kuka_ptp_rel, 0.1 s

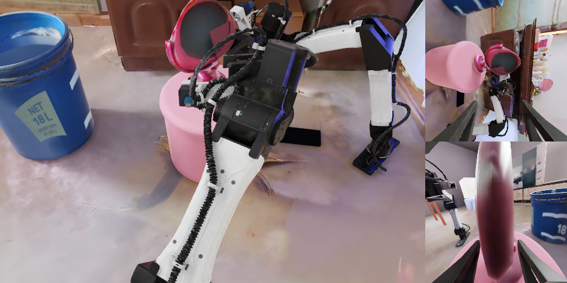R joints 21 110 84 43 -64 24, 410 -77 355, 6 99 12, 99 -4 -15, 61. L joints -75 80 113 -59 -45 -103, 200 124 478, 85 -42 -30, 23 -22 95, 69. Camera -153 517 865, 49 -48 -73, -70 -71 0

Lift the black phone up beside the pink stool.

R: PTP_REL {A1 -1.83, A2 -1.44, A3 -2.79, A4 3.27, A5 -1.02, A6 1.58}
R: GRIP(62.0)
L: GRIP(69.9)
